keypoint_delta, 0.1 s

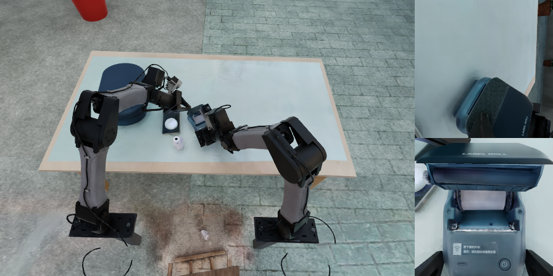R 19 809 511, -34 73 60, 87 0 50, 90. L -64 771 600, 79 60 14, 61 -77 -15, 0. Camera 843, 2 86 51, 100 -2 0

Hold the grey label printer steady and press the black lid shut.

R500500500504500502496500498 L507478490501495511495501513
